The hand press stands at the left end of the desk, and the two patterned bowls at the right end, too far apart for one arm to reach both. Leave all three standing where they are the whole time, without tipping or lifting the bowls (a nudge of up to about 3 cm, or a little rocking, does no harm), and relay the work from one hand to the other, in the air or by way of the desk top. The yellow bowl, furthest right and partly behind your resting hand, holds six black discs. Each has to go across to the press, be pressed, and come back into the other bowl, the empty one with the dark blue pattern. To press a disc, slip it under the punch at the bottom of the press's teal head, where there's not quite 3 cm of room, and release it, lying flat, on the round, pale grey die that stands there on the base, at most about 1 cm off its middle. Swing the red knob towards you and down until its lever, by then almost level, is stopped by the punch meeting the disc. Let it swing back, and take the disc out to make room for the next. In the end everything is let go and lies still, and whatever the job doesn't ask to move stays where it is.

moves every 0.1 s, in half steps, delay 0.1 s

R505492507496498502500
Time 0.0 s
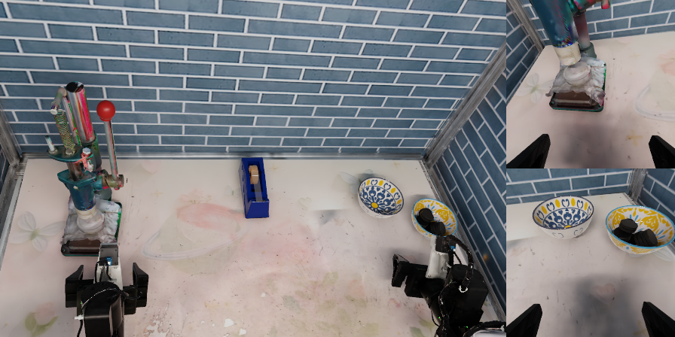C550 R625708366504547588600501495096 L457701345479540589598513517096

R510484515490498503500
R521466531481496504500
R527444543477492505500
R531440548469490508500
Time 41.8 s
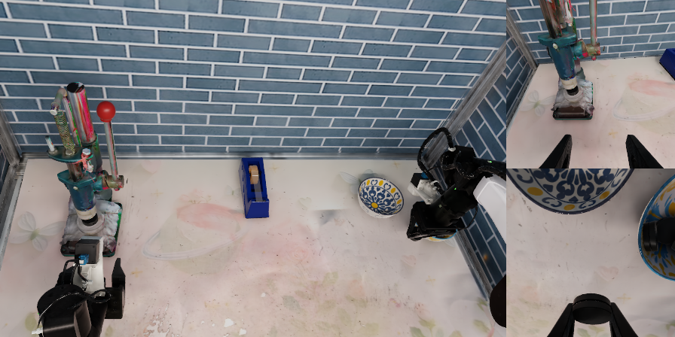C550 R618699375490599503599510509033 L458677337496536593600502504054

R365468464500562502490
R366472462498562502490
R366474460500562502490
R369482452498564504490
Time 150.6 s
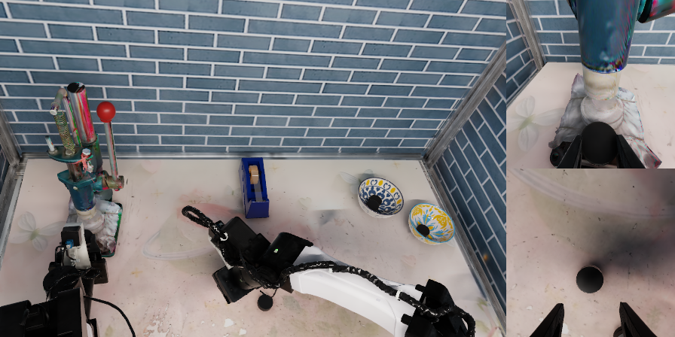C550 R518712347479594527579500561054 L439706363484522596599499517033

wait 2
R493514505 L503502510
R491528509 L506506521
R486542513 L503508527
R482546516 L499518526
R482538518 L491528521492498497490
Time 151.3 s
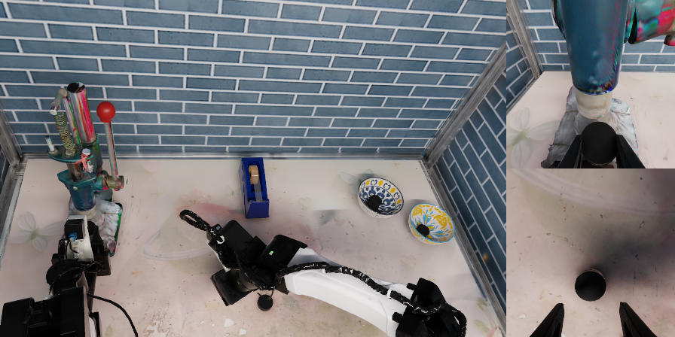C550 R517718347481595526579499561054 L441703367486517597599500515033

R482530520503500506500 L489526523492498497490
R486512518503500506500 L489518529494498497490
R488498517505500507500 L488512535
R490494513504500504500 L491512525
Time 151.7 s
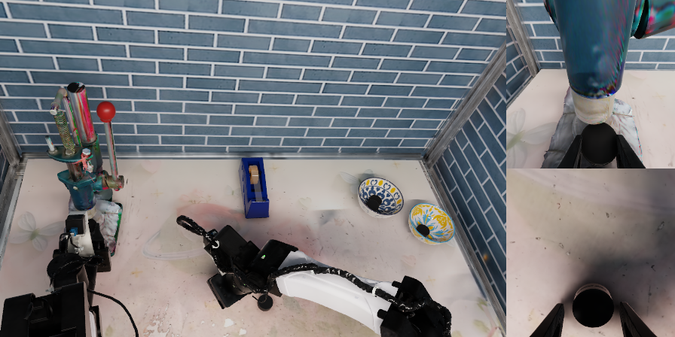C550 R516722348480595526579500561054 L440704371486520597599499514033

R493496511 L494514515
R495496509 L494516515
R497498508 L494518517
R497498508 L494516517
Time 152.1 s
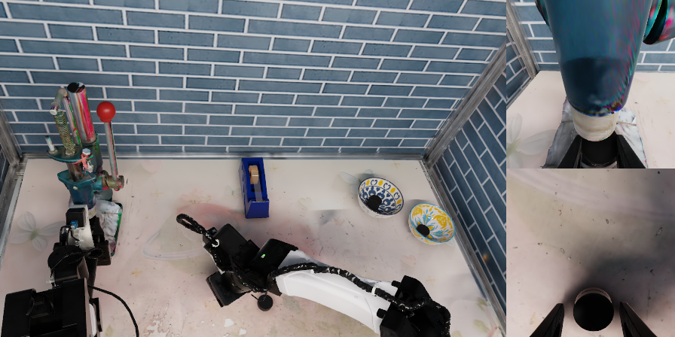C550 R516722349479594526579500561054 L439705373486521597599499515033

R497498506 L494514519
R498498504 L496512516
L499512512
L499510508
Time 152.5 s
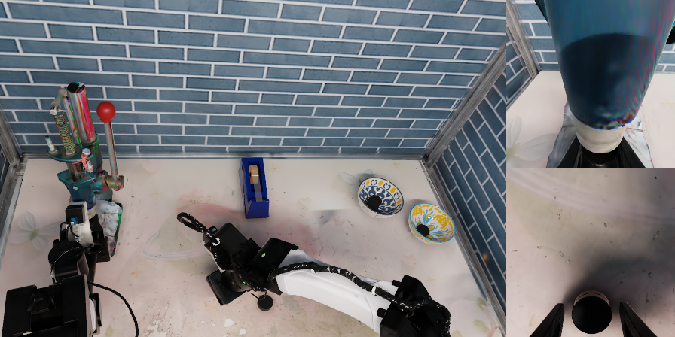C550 R515722350479594527579500561054 L438705375485521597599500516033

L499510508
L499510508
L499510508
L499508506
L502506500
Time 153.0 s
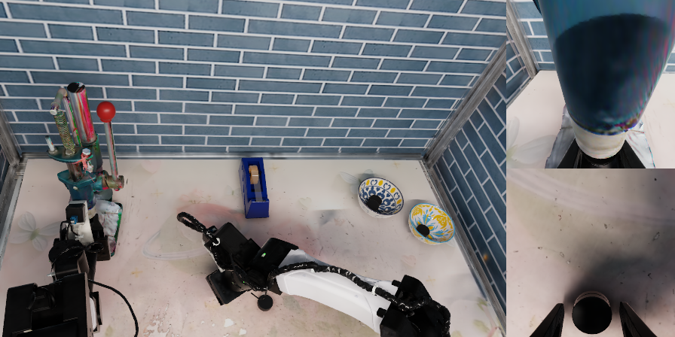C550 R515722350479594527579500561054 L438706376485521597599499516033

L500504498
L500504498
L500504498
hold
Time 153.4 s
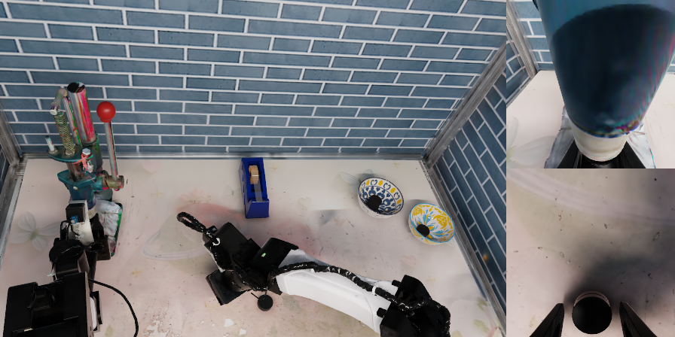C550 R515722350479594527579500561054 L438706376485521597599499516033

L500504498
L500504498
L500504498
L500504498
L500502498
R500500500500500500466 L500504498498498500518
R500500500500500500466 L500504498498498500518
